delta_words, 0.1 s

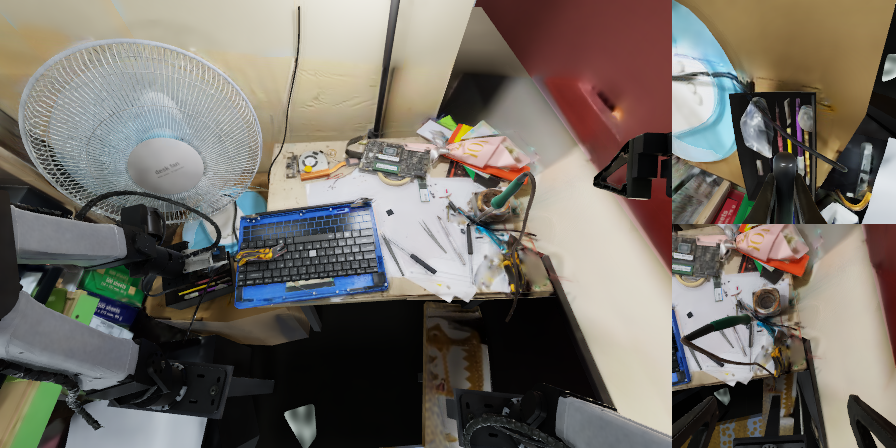R 366 283 214, 7 88 46, 99 -1 -12, 93. L -368 654 250, 11 97 21, 25 17 -95, 14. Camera 590, -3 86 50, 100 4 0

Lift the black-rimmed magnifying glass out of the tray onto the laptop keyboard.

R right 0 L left 3 up 75 near 25 tipnear 5 ccw 1 tipright 2 close 14
